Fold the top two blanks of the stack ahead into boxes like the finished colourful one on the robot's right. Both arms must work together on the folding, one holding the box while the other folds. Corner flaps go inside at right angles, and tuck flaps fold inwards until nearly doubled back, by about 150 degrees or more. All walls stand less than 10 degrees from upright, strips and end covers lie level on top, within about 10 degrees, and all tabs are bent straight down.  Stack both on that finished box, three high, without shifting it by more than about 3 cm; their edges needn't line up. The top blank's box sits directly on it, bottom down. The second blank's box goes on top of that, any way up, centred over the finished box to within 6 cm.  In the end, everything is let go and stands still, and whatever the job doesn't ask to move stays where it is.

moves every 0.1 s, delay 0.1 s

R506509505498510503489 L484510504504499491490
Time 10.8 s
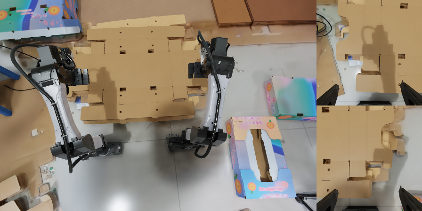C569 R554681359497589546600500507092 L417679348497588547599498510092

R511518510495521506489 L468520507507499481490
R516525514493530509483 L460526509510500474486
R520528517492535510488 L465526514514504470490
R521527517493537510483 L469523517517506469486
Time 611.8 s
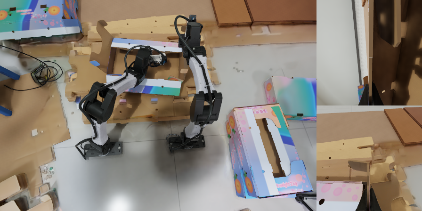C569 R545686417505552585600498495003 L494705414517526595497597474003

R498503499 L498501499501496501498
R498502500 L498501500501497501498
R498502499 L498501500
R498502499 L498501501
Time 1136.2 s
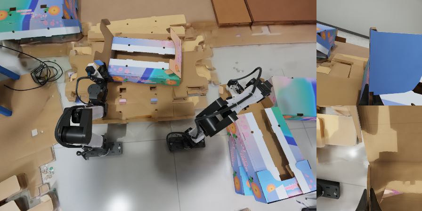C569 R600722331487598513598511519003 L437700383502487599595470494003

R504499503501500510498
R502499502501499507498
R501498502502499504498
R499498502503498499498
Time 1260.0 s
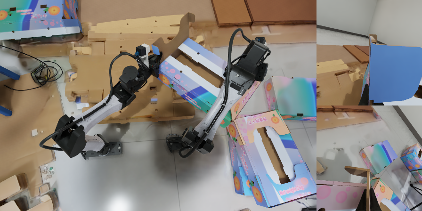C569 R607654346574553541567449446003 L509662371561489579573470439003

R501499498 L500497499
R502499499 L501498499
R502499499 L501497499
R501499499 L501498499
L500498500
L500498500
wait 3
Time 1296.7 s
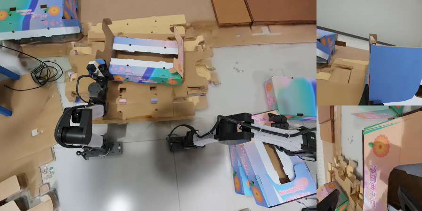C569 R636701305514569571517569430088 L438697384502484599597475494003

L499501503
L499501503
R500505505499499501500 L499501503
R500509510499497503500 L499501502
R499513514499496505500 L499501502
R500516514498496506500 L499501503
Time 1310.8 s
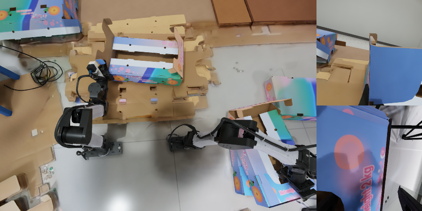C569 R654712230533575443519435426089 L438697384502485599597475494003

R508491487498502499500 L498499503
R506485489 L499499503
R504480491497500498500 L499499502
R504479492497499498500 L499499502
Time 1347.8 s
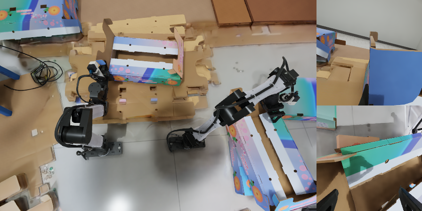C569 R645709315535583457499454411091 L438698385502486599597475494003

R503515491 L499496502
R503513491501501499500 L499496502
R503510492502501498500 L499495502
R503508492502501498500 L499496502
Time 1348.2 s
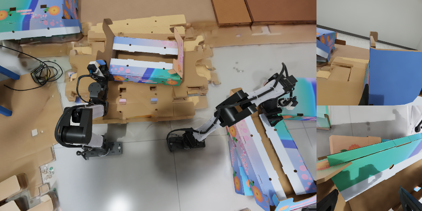C569 R647716312534583456497454411091 L438698385502486599597475494003

R502507492502501498500 L499495502
R502506492502501497500 L498496502
R502506492502501497500 L498495502
R501499492501501497500 L499495502
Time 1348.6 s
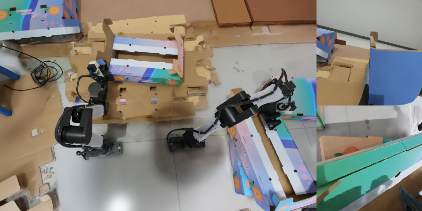C569 R648722309533583456495454411091 L438698385502486599597475494003

R500491491501501496500 L499495501
R501485494499498497500 L499495502
R501480496497496498500 L499495502
R501477498495494498500 L500495501
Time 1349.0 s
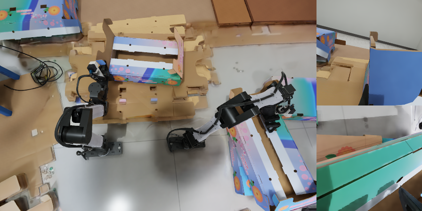C569 R648724307532583455496454412091 L438698385502486599597475494003

R502474499493494498500 L500495501
R504471500493494497500 L499495502
R505471500493494496500 L499495502
R505473501492494497500 L499495501
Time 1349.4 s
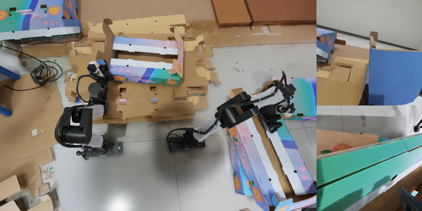C569 R648721305531582451502448414091 L438698385502486599597475494003

R505473502491493498500 L499495501
R507473502491493497500 L499495502
R507476502491493498500 L499495502
R506479502490493500500 L499495501
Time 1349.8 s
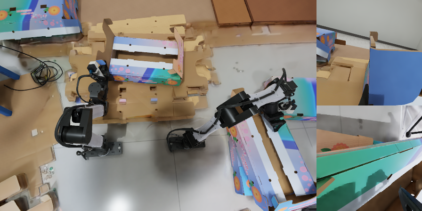C569 R648716305533578448508442419091 L438698385502486599597475494003

R507480503490493501500 L499495501
R508482503490493502500 L498495502
R508482503491493502500 L498495502
R508482503491492502500 L499495502
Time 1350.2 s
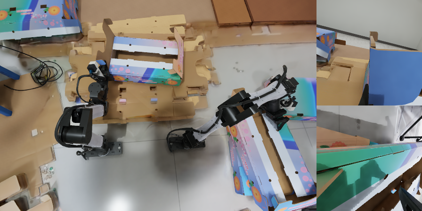C569 R648713306533576444516437424091 L438698385502486599597475494003

R509482504492492502500 L500495501
R509483504492492503500 L499495502
R509484504492491503500 L499495501
R509484505493491504500 L499495502
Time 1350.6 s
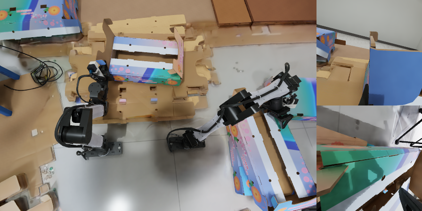C569 R650710306533574441525433430091 L438698385502486599597475494003

R508484505493491505500 L499495501
R509485505493491505500 L499495501
R509486505494491505500 L499495501
R507489505495493502500 L499495502
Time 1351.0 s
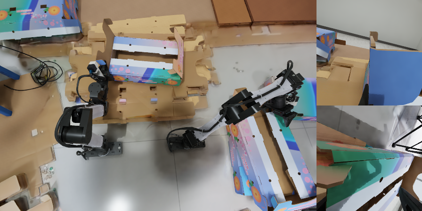C569 R652707307532573440535432436091 L438698385502486599597475494003

R506491504497495500500 L499495501
R504492503497497499500 L499495501
R503492503498498498500 L499495502
R503493503498499498500 L499495501
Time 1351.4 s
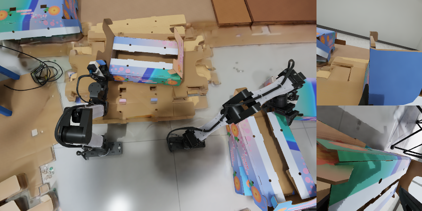C569 R653706307533573440540432439091 L438698385502486599597475494003

R503493502498499498500 L499495501
R502495502 L500495501
R501497501 L500495501
L499495501
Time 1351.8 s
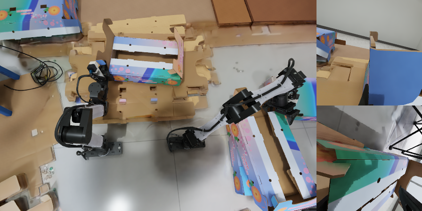C569 R653705308534572439540430440091 L438698385502486599597475494003

L498495502
L499495501
L499495501
L499495501
L499495502
L499495502
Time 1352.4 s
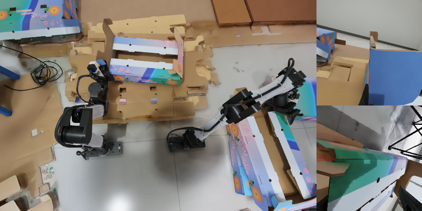C569 R653704308535571439539430440091 L438698385502486599597475494003

L499496501
L499496501
L499496501
R501498500 L498496500
R502495500 L499496500
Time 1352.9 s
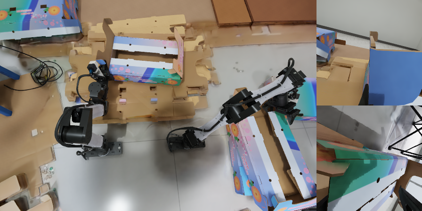C569 R653704308535571439539430440091 L438698385502486599597475494003

R503494499 L499496500
R503494499 L499496500
R502497499 L499497500
L499497500
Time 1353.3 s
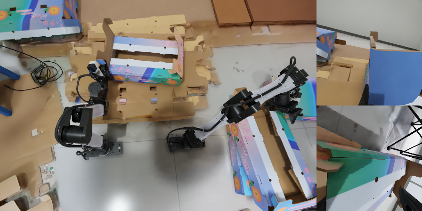C569 R654702308535571439539430440091 L438698385502486599597475494003

R500502498 L499498500
R500502498 L499498500
R499504498500501500500
R497506498501502499500 L499498500
R496508497502504498500
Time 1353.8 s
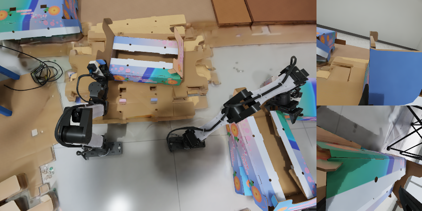C569 R654702308535571439539430440091 L438698385502486599596474494003

R496507497503505497500
R495504498504506495500
R495503498505506494500
R494502498505506493500
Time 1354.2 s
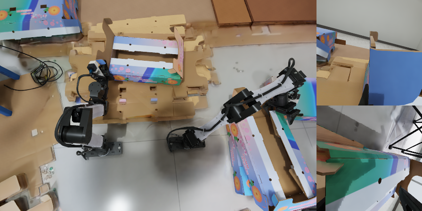C569 R654706308533571438537430439091 L438698385502486599596474494003

R493499497506506493500
R493496497506507492500
R493494497507507491500
R493495497507507491500
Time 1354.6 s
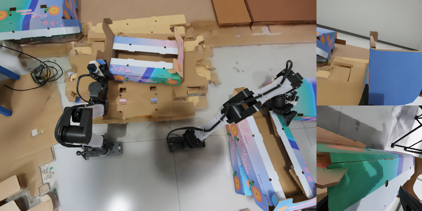C569 R653709308533571438532430436091 L438698385502486599596474494003

R492496497506507492500
R493497497507507492500
R493497498507506492500
R494495498506505493500
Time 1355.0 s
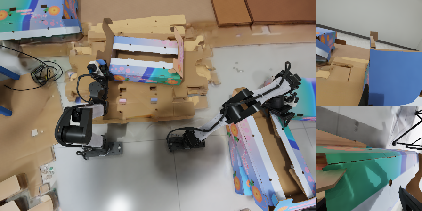C569 R652710307533571438525430433091 L438698385502486599596474494003

R494493498505504495500
R495492499505503495500
R495492499505502496500
R495492499504502496500
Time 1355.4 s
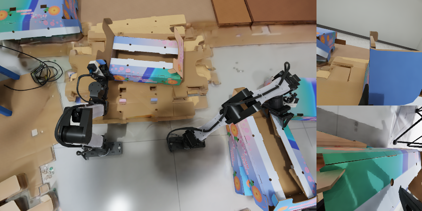C569 R652711307533571438522430432091 L438698385502486599596474494003

R495492499504502496500
R496493499504501497500
R498496499503501498500
hold
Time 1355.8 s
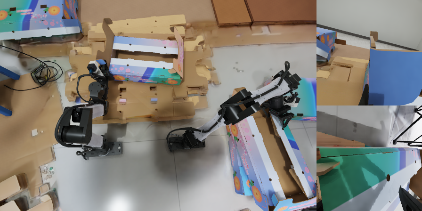C569 R651708307535572440519432429091 L438698385502486599596474494003

R500503499
R500503499
hold
hold
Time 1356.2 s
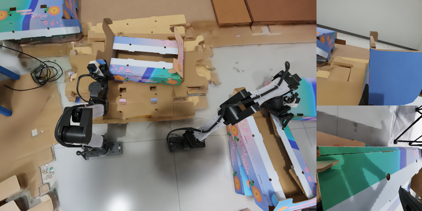C569 R651709307535573441519433429091 L438698385502486599596474494003

hold
R504498501499497501500
R507495502498494502500
R510492503497491502500
R512489504497489502500
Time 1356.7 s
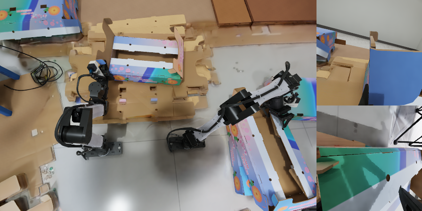C569 R651709307535573441521432429091 L438698385502486599596474494003

R513487505496488502500
R513485505496488502500
R511486503497490501500
R510487502497492501500
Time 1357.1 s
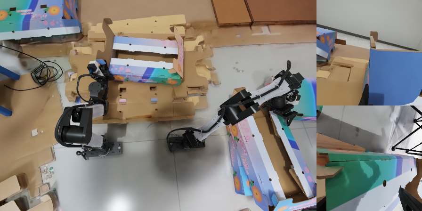C569 R654707308539572443529431433091 L438698385502486599596474494003

R508488501497494502500
R508487501498495501500
R507489502497494502500
R507493502496493504500
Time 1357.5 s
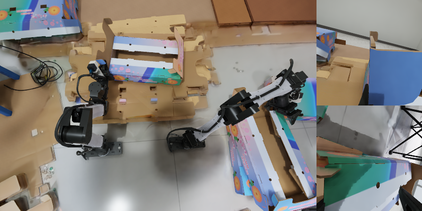C569 R656704308542572444533431436091 L438698385502486599596474494003

R508493503496492505500
R509494504496492505500
R510497504495492506500
R511500505495491507500
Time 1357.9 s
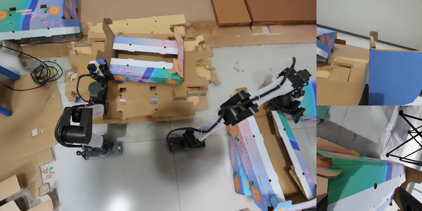C569 R657700309545571446537430439091 L438698385502486599596474494003

R511501505494491507500
R511500505494491506500
R508502504496493505500
R506504503497495504500
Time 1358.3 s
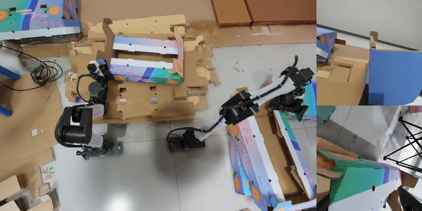C569 R659698310546571447544430445091 L438698385502486599596474494003

R500502508499497502500
R495499513501498500500
R490493516503498498500
R486488517505499496500
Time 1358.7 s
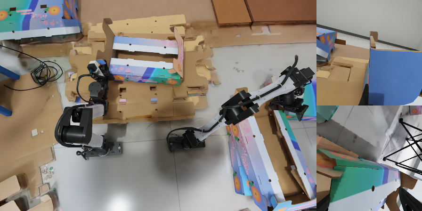C569 R659698310546571447546430445091 L438698385502486599596474494003

R483482513509500495500
R483477507511502493500
R483475501513503492500
R485478499513504492500
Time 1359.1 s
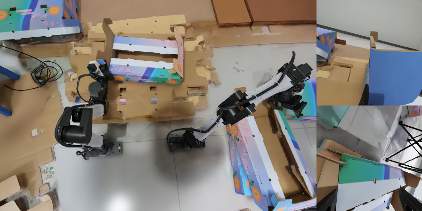C569 R655694313550573453542432439091 L438698385502486599596474494003

R487480499514504492500
R488483500514504492500
R495489493516506495492
R502493486517507498492
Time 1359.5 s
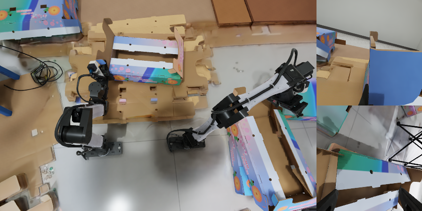C569 R651687313555574461533438428090 L438698385502486599596474494003

R508497483518508500488
R511495486519507500492
R511493489520507499487
R511498490520506500491
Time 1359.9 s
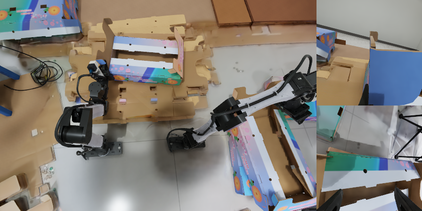C569 R653684304553579468522451416074 L438698385502486599596474494003

R512506490519506502483
R513511490519506503486
R514516491519506503476
R514521491520506503482
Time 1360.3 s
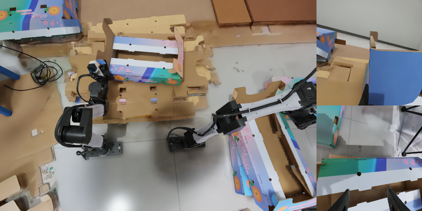C569 R656683297551583478513468406050 L438698385502486599596474494003

R515522493519505502473
R512525495517504503481
R509524498515503504491
R506518502511501504500
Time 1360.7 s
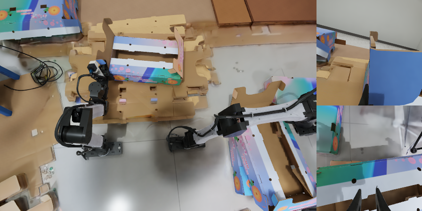C569 R659687291551585488504484401019 L438698385502486599596474494003

R507516503509500503481
R508516502508500503481
R507518500507501503500
R507518499507501503500
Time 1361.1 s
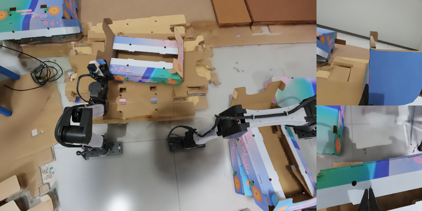C569 R660688290551586494501492400000 L438698385502486599596474494003

R507519499507501504500
R507517499507501503500
R507516501506500503500
R505516503505499504500
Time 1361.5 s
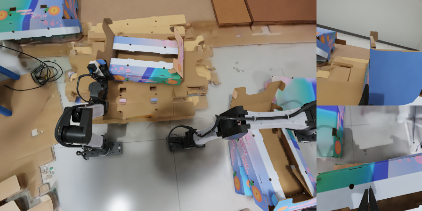C569 R661690288551586497498497400000 L438698385502486599596474494003

R505514505503498504500
R505513505502498504500
R505513504502499504500
R505512504502499503500
